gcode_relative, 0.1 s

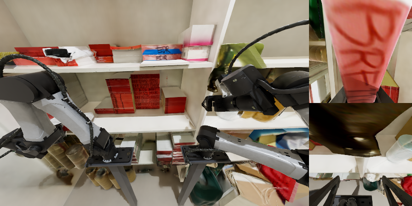R 109 -274 224, 84 0 -55, 0 -100 1, 93. L 143 556 72, 93 30 -19, 20 1 98, 35. Camera -242 12 443, 86 -1 -50, -2 -100 -2

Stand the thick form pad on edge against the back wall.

T2 G91 G1 X0.4 Y0.9 Z0.4 A0.5 B0.3 C0.2 S0.0
